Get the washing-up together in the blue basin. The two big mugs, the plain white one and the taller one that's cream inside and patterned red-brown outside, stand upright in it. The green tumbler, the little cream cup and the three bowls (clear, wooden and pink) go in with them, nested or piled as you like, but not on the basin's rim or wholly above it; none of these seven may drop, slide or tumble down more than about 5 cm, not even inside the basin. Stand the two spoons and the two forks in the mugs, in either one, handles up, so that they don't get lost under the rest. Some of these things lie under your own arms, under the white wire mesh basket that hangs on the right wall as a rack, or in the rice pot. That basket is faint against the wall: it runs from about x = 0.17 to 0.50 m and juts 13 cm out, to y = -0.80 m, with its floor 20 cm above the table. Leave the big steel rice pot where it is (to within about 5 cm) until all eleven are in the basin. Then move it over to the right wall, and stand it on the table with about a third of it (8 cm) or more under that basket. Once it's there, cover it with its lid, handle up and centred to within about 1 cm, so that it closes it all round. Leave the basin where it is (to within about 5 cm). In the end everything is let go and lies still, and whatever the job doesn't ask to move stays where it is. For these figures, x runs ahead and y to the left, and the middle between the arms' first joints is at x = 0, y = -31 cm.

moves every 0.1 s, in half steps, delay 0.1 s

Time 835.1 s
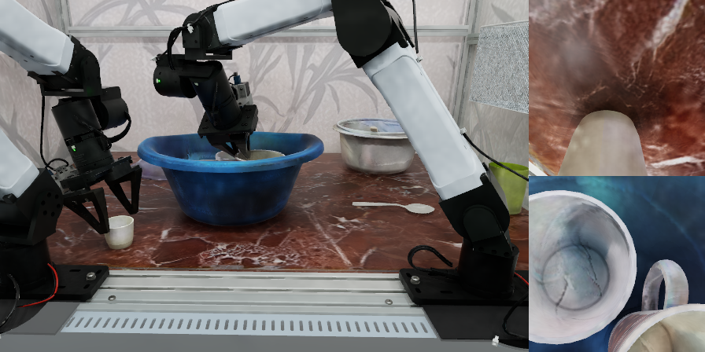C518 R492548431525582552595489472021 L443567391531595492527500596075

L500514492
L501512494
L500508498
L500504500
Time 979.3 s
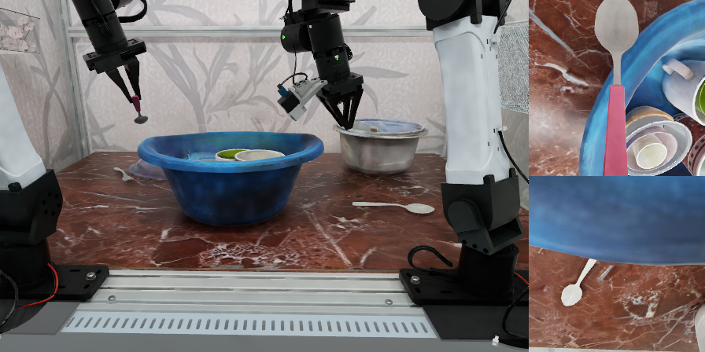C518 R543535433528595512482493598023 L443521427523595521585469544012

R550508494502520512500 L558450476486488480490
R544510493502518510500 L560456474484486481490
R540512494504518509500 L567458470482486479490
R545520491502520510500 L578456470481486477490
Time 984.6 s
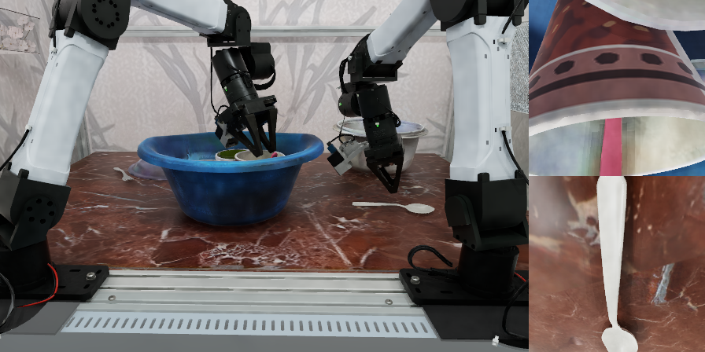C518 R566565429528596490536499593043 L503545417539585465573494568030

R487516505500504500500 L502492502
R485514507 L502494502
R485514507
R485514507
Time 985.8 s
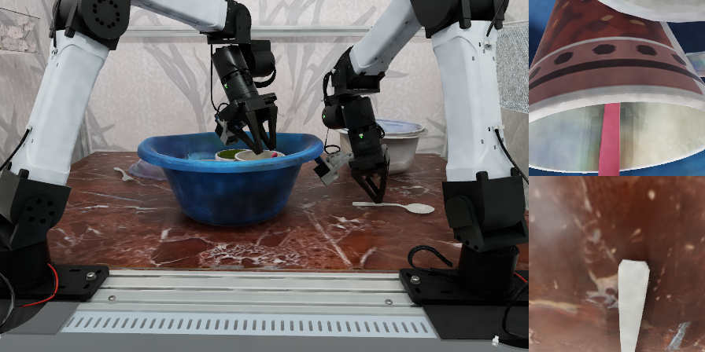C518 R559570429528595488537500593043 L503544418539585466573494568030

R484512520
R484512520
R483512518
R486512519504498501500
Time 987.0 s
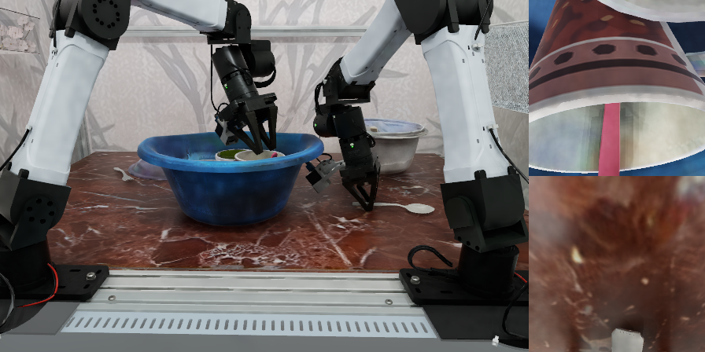C518 R556575431528595489536500593043 L503544418539585466573494568030

R498514509
R498514509
R500500500
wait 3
R500500500500500500460
R500500500500500500460
R500498500500500500479
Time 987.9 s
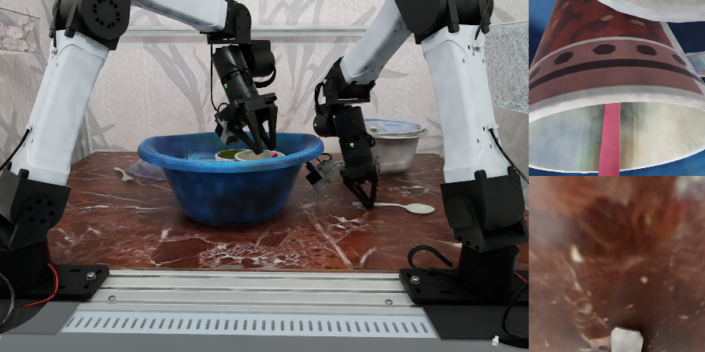C518 R556575431528595490536499593011 L503544418539585466573494568030

R500496500500500500490
R500496500500500500490
R500496500500500500490
R500496500
R498496500
R500496500
R500496500
R500496500
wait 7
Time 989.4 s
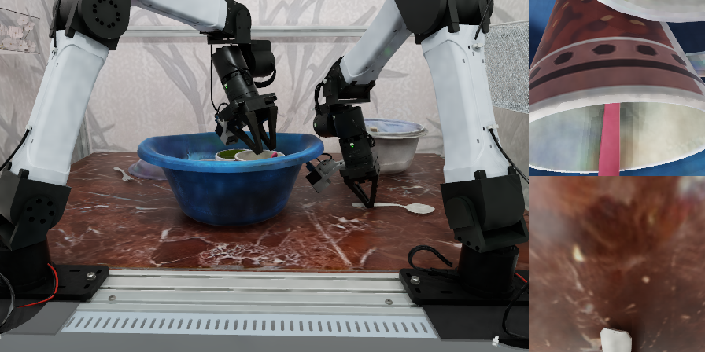C518 R556575431528595489536500593011 L503544418539585466573494568030

hold
R498496502
R498498502
R499498504
R499498504
R499498504
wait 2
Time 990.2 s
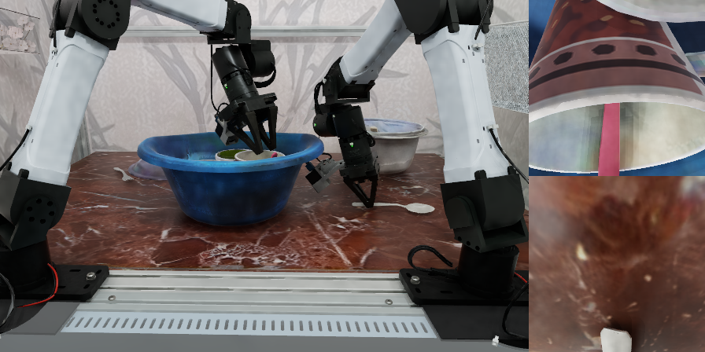C518 R556575431528595489536500593011 L503544418539585466573493568030

hold
R522480496496494501490 L482476500496504503500
R541460490492490500490 L463452499495506505500
R554432485491490508490 L449436519501508506500
R560416482491496516490 L435434532507508507500
R537418482491498524490 L422456538510506510500
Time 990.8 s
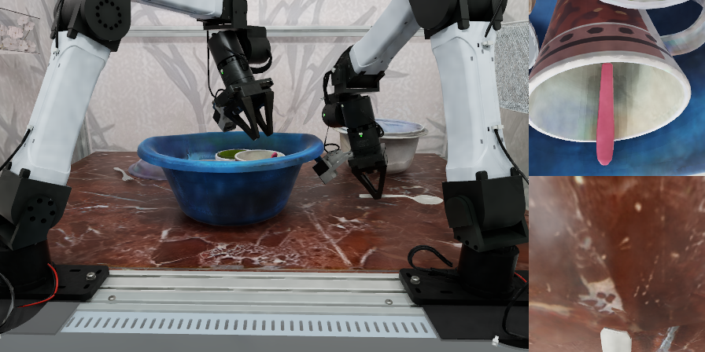C518 R562566431525596489536501593011 L499534423540586469574489566030

R510428480491498528490 L414478538511506512500
R491442477490496531490 L409492537511504514500
R487466476488496523490 L433494524508506511500
R474460481493496524490 L436490527512506508500
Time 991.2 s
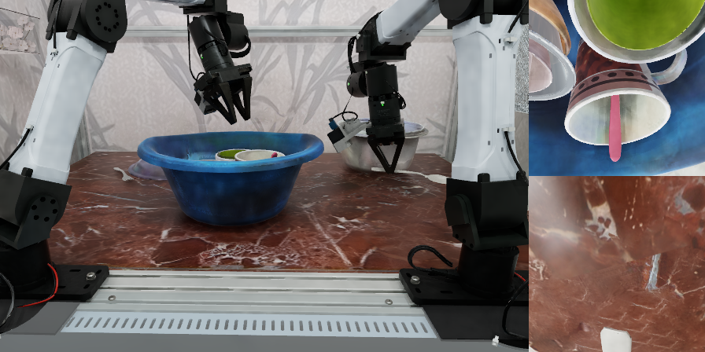C518 R563555430512599489536506593011 L488532431536590475574489566030

R465450487495498527490 L433488530514506507500
R453434491500498531490 L420488539516504509500
R464446491501498526490 L433488532514502507500
R458450486499498527490 L433486530516504509500
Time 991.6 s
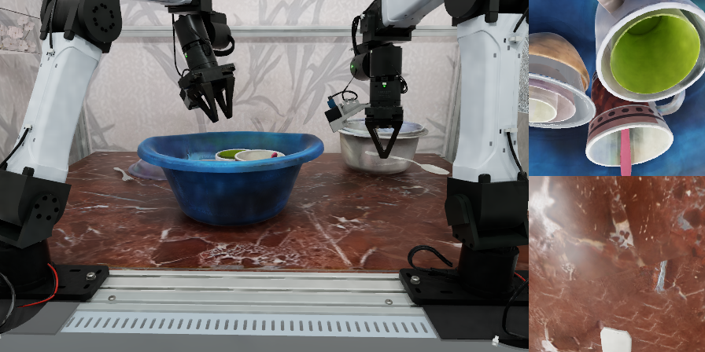C518 R558545430500600491536508593011 L478532437533592480575487565030

R452452483497496527490 L433488530516506509500
R440442488498496531490 L422486538518506511500
R447454490499496525490 L433486532516504509500
R446452486499498527490 L431490532516506511500
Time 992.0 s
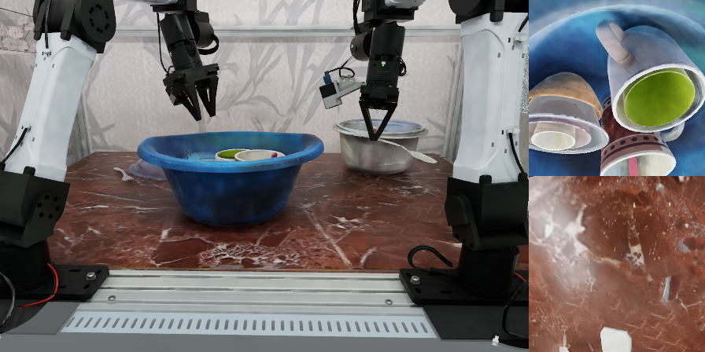C518 R552537429489599493533511594011 L468532444529595487575486564030

R442452485499498527490 L431494532515506511500
R434442487502500530490 L423496542517506513500
R445454491501500526490 L436496535515504511500
R443454491502502528490 L437506539513506512500
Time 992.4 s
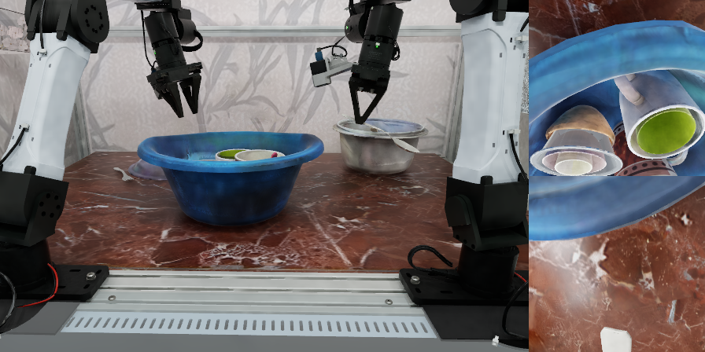C518 R544529428478597494531512594011 L458531450525597493576485563030

R439452492502502530490 L437514543513506514500
R427444494502502532490 L430520555515506515500
R440452496504500528490 L440516545513504514500
R440452496504500530490 L439518549513504514500
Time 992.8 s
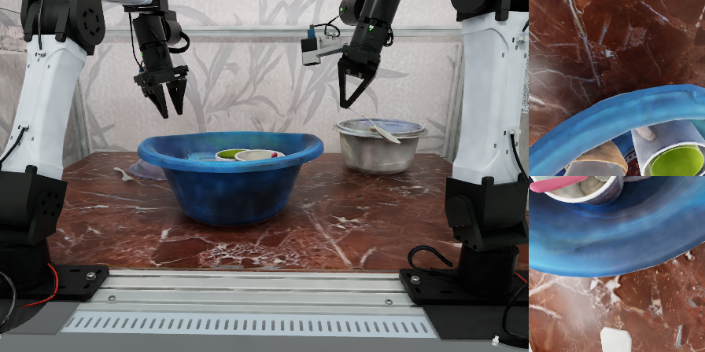C518 R536521427467594497529514595011 L449534456519598498577486562030

R436452497502500530490 L441520551513506514500
R424442499503500534490 L432526559515506515500
R437452501504500530490 L442522546513504514500
R433458503502500530490 L440524549513504514500
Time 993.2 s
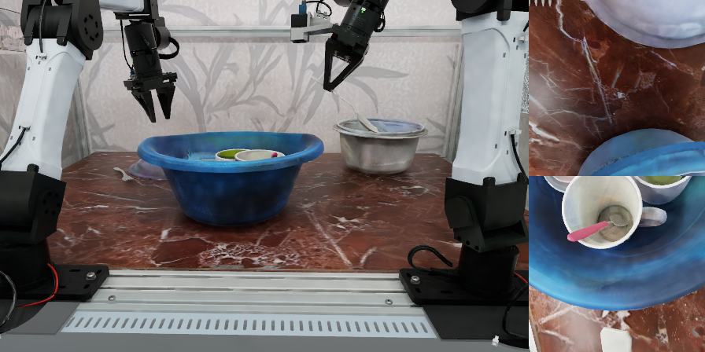C518 R527513425455589499526514595011 L440538463514599502578488561030

R428458506502500532490 L441528553513506516500
R414446509508498537490 L433536561512506518500
R429456512506498531490 L444528548511504514500
R426458517507498533490 L446526546511504514500
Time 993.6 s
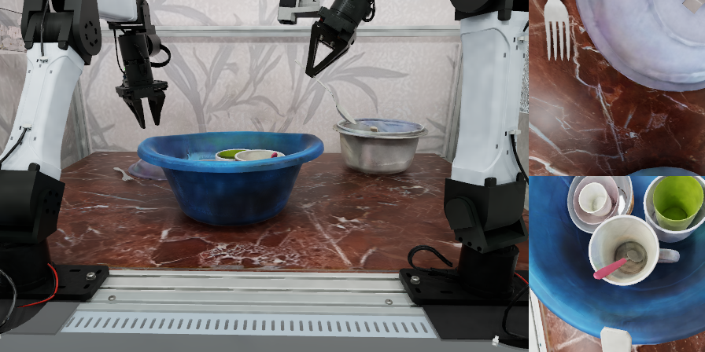C518 R519507423446584499524517596011 L432543470508600506580490560030

R419456523508496537490 L444524546511504514500
R405452523510494541490 L439532551511504516500
R393458528513492544490 L433540554509502516500
R386466533513490546490 L433538552511502516500
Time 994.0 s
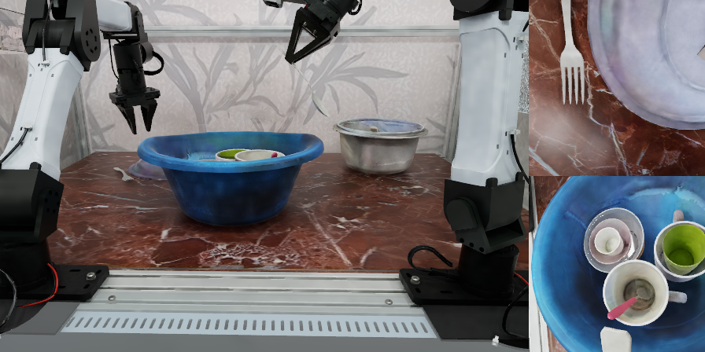C518 R509501423435576500520517597011 L424548476503600509580493559030

R397476535511490543490 L442528548511504514500
R400500539511488543490 L444524546513504514500
R398520541511486543490 L442524548511504514500
R416526537509486535490 L453520540511502512500
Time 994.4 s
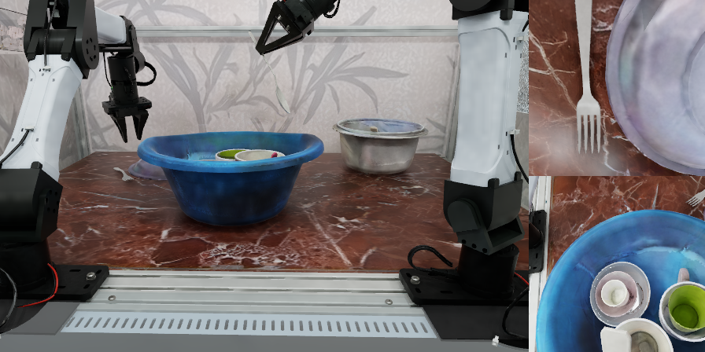C518 R496501425423564499512517598011 L417553481498599512581495558030

R435534532510488529490 L455520538509502513500
R451550528511490522490 L456520533509502513500
R464556522507492517490 L461516530508502511500
R477556517507494513490 L458518533508502511500
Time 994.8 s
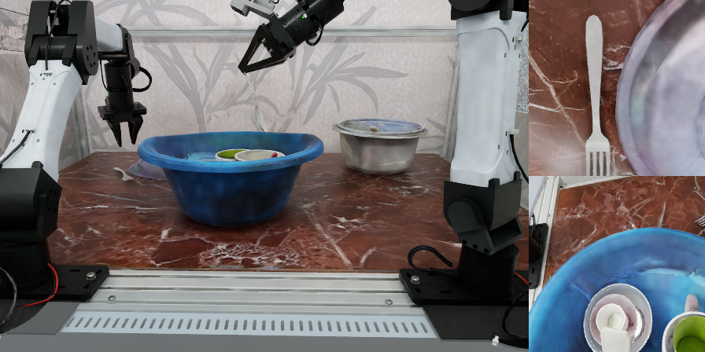C518 R490510426420559495508518598011 L412557486494599515582496558030

R485544517509494514490 L454518536509502513500
R491550514509496513490 L453518538509502513500
R497550513509496513490 L454520536509502513500
R501554514511496514490 L459516531508502511500
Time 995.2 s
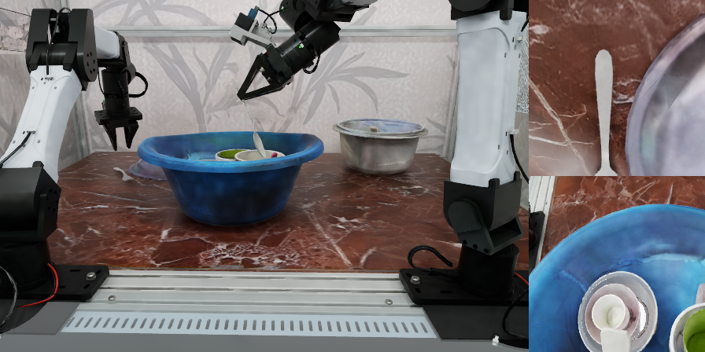C518 R490521426420560493507521598011 L406561490491598517582498557030

R504556518513496516490 L464512526508502511500
R504554518515496515490 L470506524508502509500
R501538514513496512490 L476502521508502509500
R504540509508496509490 L477504517506502507500
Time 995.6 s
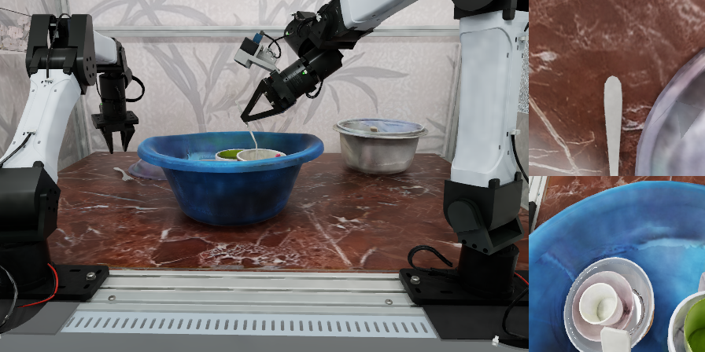C518 R491530427418557495506518598011 L403563492488597519582499557030

R507544507503498505490 L478504515504500507500
R511552504 L478504513503500505500
R511548504 L480506512503500505500
R504534509505498505490 L481504508
